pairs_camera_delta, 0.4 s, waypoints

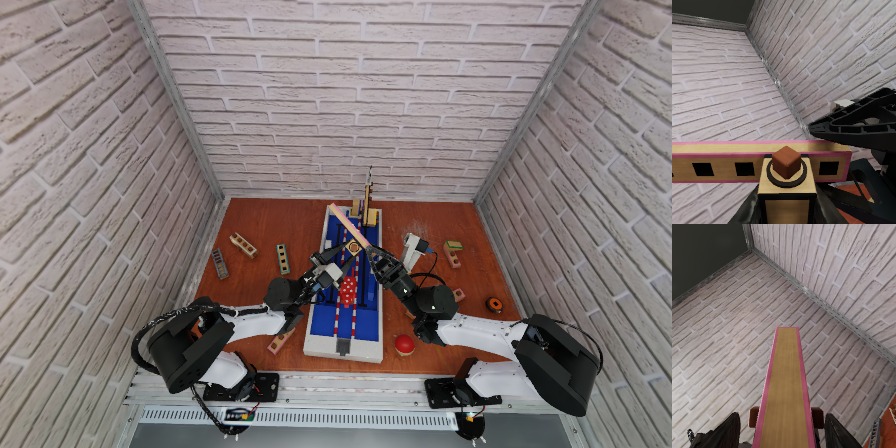R 80 59 650, -66 -75 -3, 4 -7 100, 53. L 36 60 656, 75 -66 -10, 66 75 1, 31. Camera 890, 1 -63 -78

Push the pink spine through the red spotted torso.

R: position x=-2 y=-3 z=+2 rotation rx=-0.4 ry=+0.4 rz=+0.1 grip=+1 | L: grip=-31
